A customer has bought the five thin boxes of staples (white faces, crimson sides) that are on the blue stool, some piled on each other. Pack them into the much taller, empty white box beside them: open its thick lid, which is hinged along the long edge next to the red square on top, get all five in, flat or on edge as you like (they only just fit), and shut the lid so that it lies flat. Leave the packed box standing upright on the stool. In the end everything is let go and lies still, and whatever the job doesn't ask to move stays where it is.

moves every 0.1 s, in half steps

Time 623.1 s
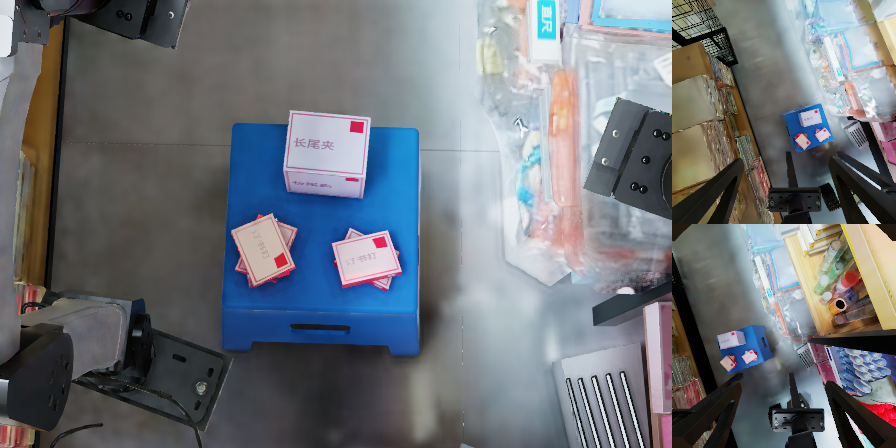C576 R562674302518589541593499463092 L456671340518587545593500463092

L513532518496512509500
L527564536490524515500
L546596552487540522500
L557610560488550525500
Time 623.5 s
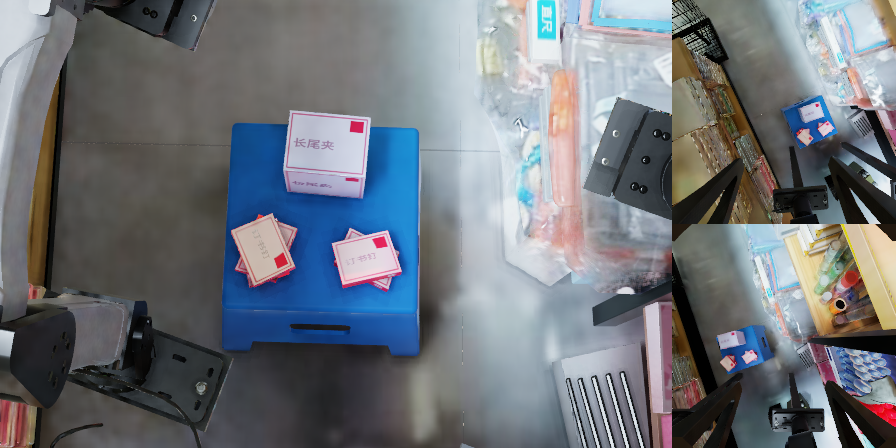C576 R562674302518589541593499463092 L461682344517592535588502452092

L565610554492558525500
L567608549495560524500
L566612537496562522500
L566616528494562521500
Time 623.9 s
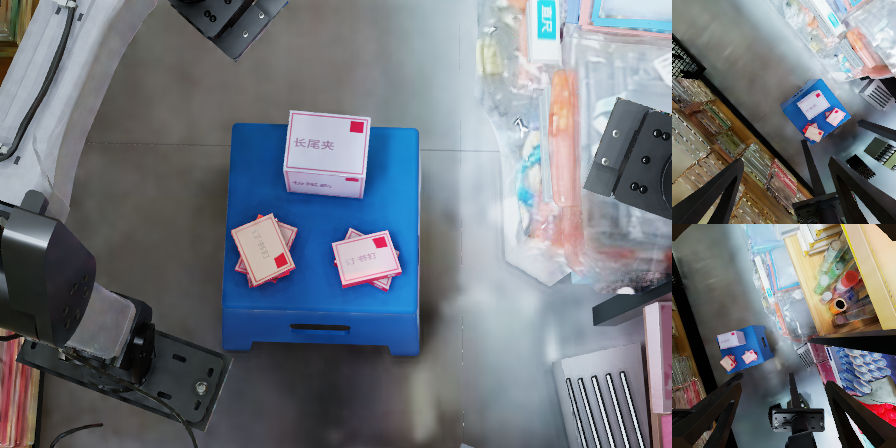C576 R562674302518589541593499463092 L472701350515596522569506428092

L566622515492564521500
L565622508492564521500
L561624494492566521500
L556626486492566521500
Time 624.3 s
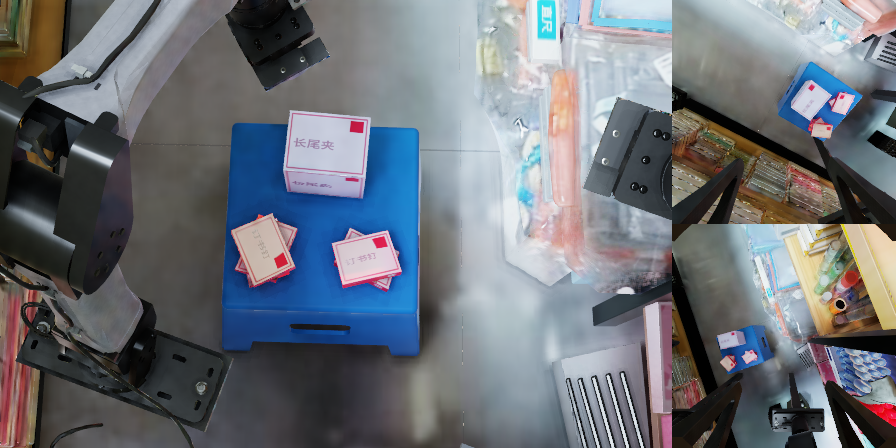C576 R562674302518589541593499463092 L483721350510599511543506410092

L551628474489566521500
L546628465488566521500
L537628456488564521500
L532626449487564518500
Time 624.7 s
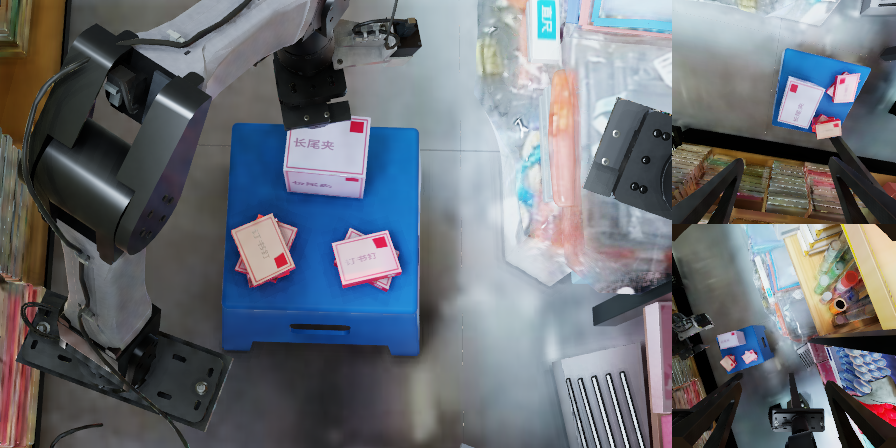C576 R562674302518589541593499463092 L492741344502600502511502401092

L520624454489556517500
L514622462491546513500
L505610476494532508500
L500600487497520505500
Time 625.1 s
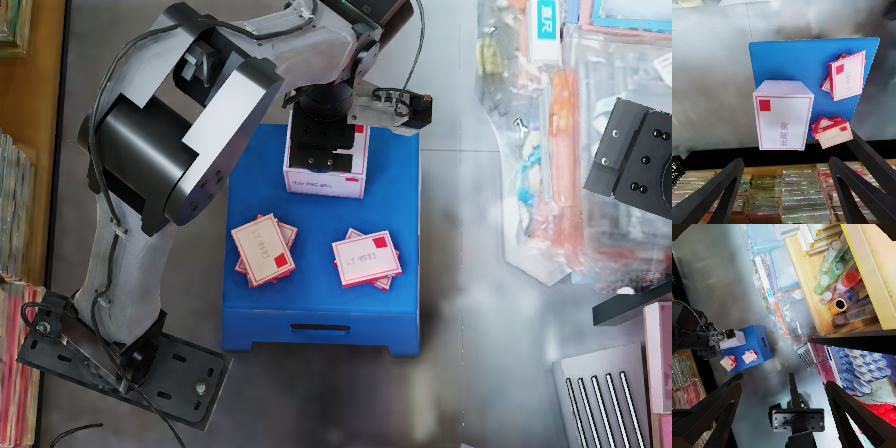C576 R562674302518589541593499463092 L495760339496600497490497401092

L502576492497512501500
L505560489496508498500
L511526501500504496500
L515504510504500493500
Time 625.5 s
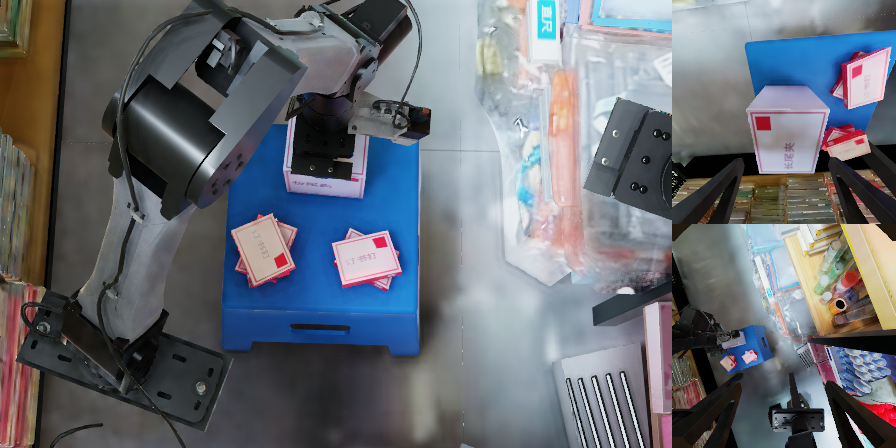C576 R562674302518589541593499463092 L496768340498600500488500401092

L511496505
L507498499
L503498495
L502498492
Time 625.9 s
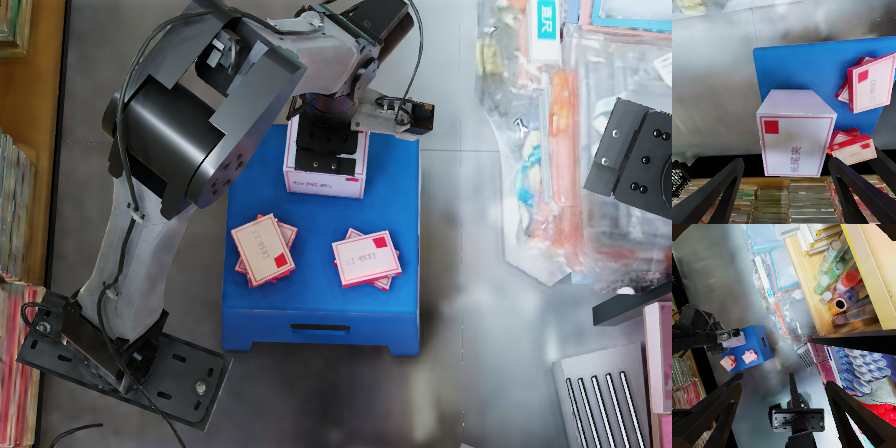C576 R562674302518589541593499463092 L497768341500600502488502401092

L500498491
L500498491
L500498491
L500498491
L500498491
L500498491
L500498491
L500498491
L500498491
L495490482494502504500
L489482472492504507500
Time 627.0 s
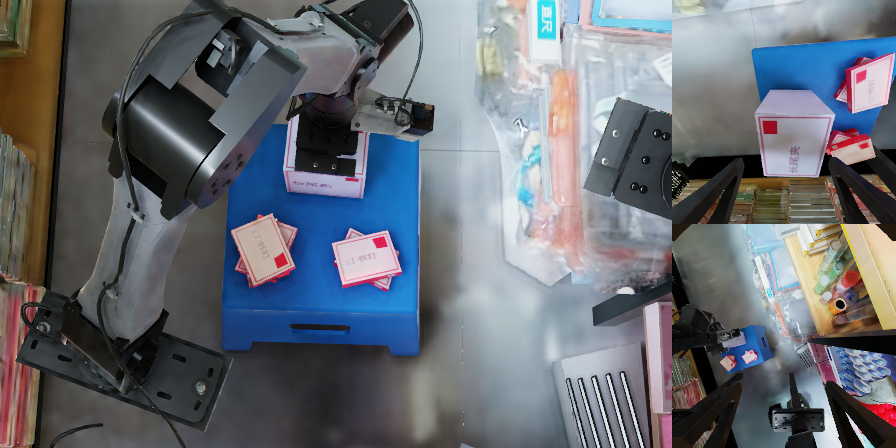C576 R562674302518589541593499463092 L497768341499600501488500401092

L485496463488504512500
L484512461487504513500
L492524476491504509500
L498536490496502504500
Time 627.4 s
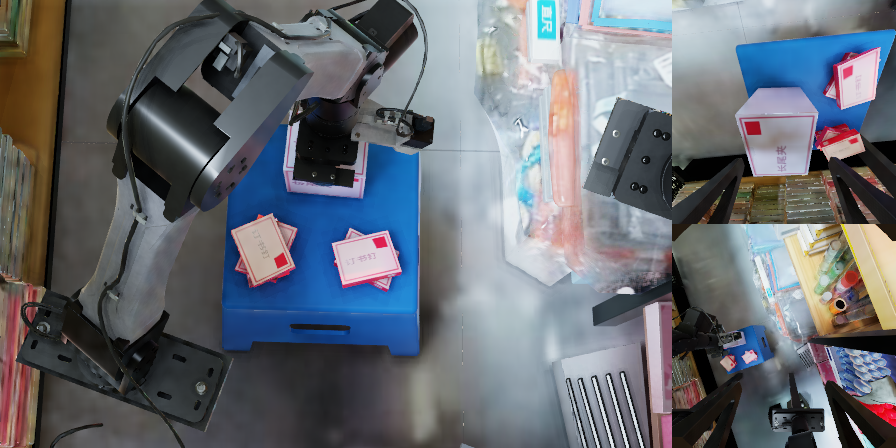C576 R562674302518589541593499463092 L496769337496600496486496401092

L498542495
L501540498
L505532503
L505530503
L510526512506500496500
L514522521508500493500
L513522520507500495500
L512522517507500495500
L512522517507500495500
L512522517507500495500
L512522517507500495500
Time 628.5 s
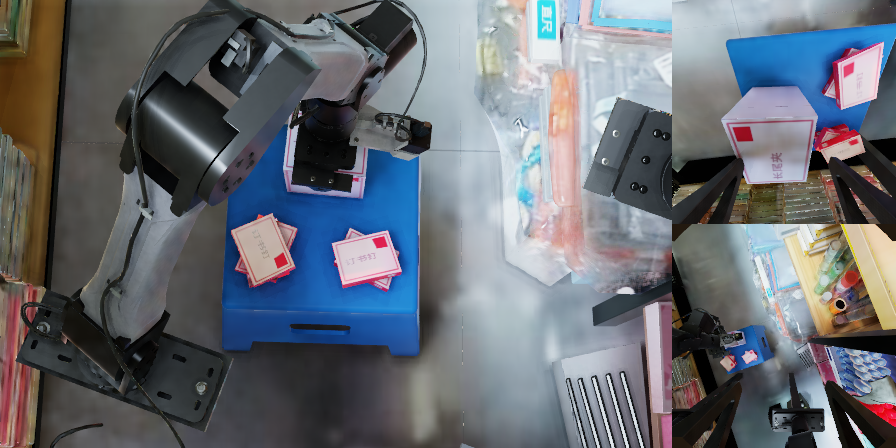C576 R562674302518589541593499463092 L496770337495600495486495401092

L513522515507500495500
L511522514506500496500
L506520510
L504520506
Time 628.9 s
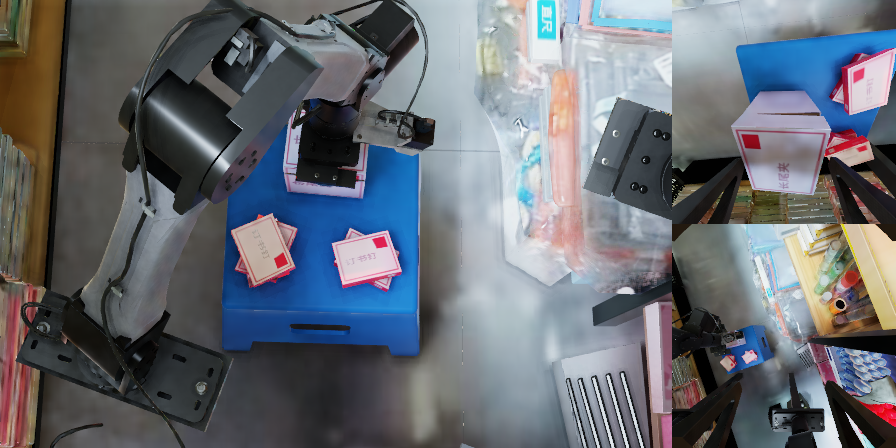C576 R562674302518589541593499463092 L497772338496600498486498401092

L501514503
L503504504
L501504503
hold
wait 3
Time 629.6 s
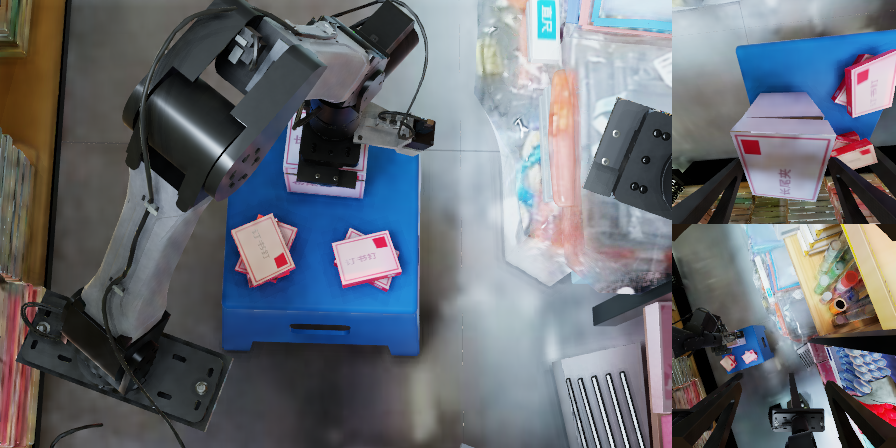C576 R562674302518589541593499463092 L497773339497600499486498401092

hold
hold
hold
hold
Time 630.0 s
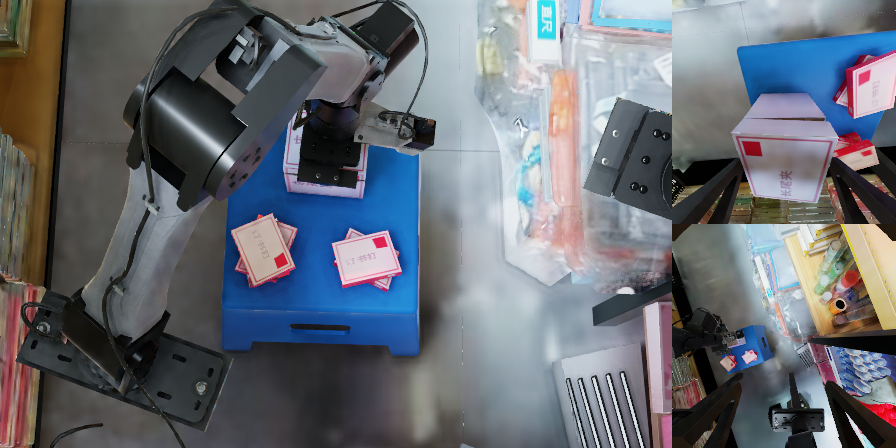C576 R562674302518589541593499463092 L498773339497600499486499401092

hold
hold
L498500499500500500479
L500502500500500500479
L500502500500500500489
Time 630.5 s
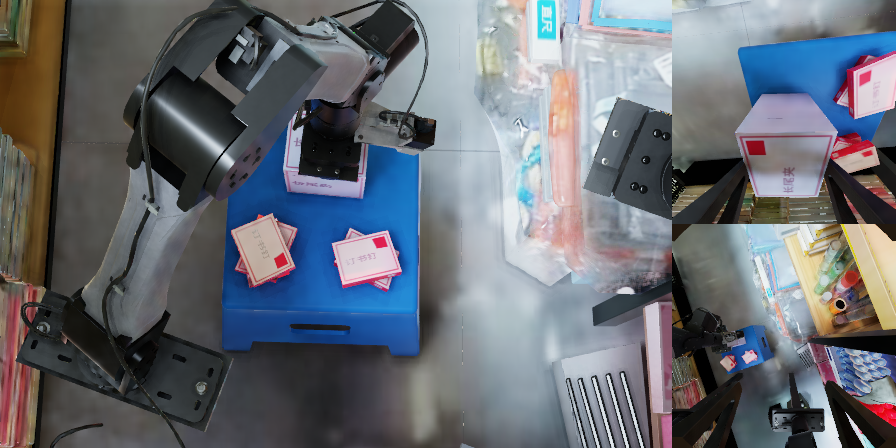C576 R562674302518589541593499463092 L498773339497600499486499401077

L498500499500500500494
L498502499500500500494
L498502499500500500494
L504494497487500498504
L508488497478502496500
L509482496464502496500
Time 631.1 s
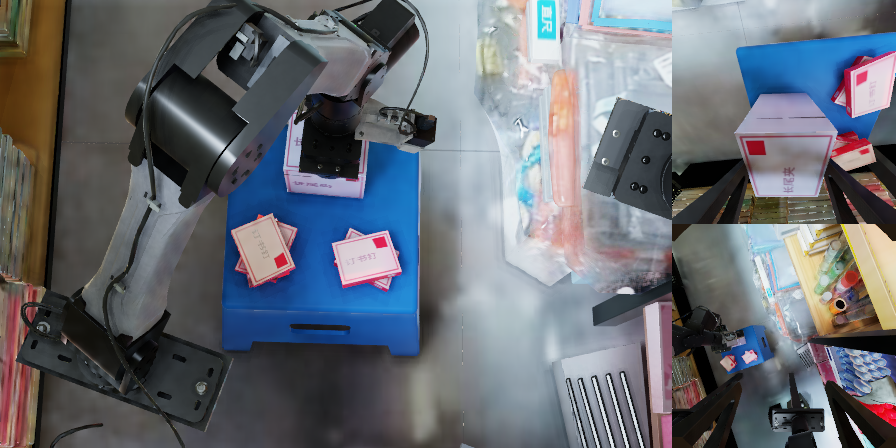C576 R562674302518589541593499463092 L498773339497600494487494401077

L509478496456500494500
L508476493452500494500
L506474492447500494500
L505474489446502496500
